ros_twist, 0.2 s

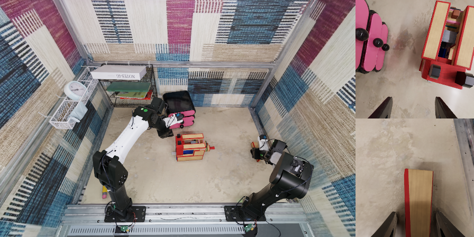R 340 -471 15, 61 -2 -79, -5 -100 -2, 53. L 363 81 221, 22 -46 -86, -95 -32 -8, 53. Camera -105 47 911, 63 -1 -78, -1 -100 1

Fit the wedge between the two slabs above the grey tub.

right_twist: {linear: {x: -0.001, y: -0.001, z: 0.002}, angular: {x: 0.01, y: 0.00, z: 0.01}}
right_gripper: {position: 0.053}
left_twist: {linear: {x: 0.001, y: 0.000, z: 0.003}, angular: {x: 0.00, y: 0.00, z: 0.00}}
left_gripper: {position: 0.053}
